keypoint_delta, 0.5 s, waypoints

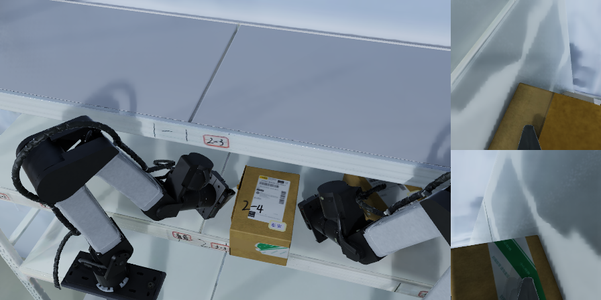R 190 772 581, -27 56 78, 41 80 -43, 0. L 13 772 623, 63 56 53, 48 -82 31, 0. Camera 828, 0 71 71, 100 0 0

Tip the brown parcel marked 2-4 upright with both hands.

R498503508465483493463485495 L514502495511485499513487501
